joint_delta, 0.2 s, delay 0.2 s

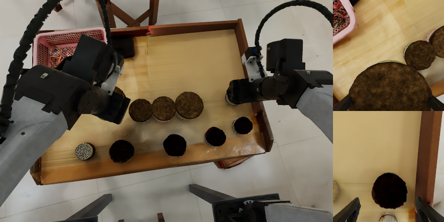R joints -4 95 62 -39 -2 -6, 357 -288 80, 32 1 -95, 5 -100 0, 80. L joints -26 97 77 -55 0 1, 330 107 127, 24 -11 -96, -46 -89 -1, 81. Camera 159 21 636, 26 -12 -96, -10 -99 10

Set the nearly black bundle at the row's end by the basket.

R500500500500500500499 L504471362646506513482
